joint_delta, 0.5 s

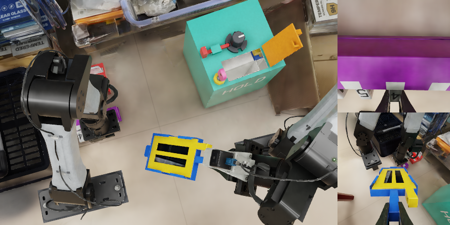R joints 128 38 41 -63 47 50, 3 -57 376, 36 72 -60, 90 -43 2, 14. L joints -19 126 30 -3 3 -23, 163 186 28, -16 0 -99, 7 -100 -1, 14. Camera -8 36 1157, 16 -4 -99, -23 -97 0

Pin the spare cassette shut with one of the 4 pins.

R500500500500500500486 L503497493498504502498
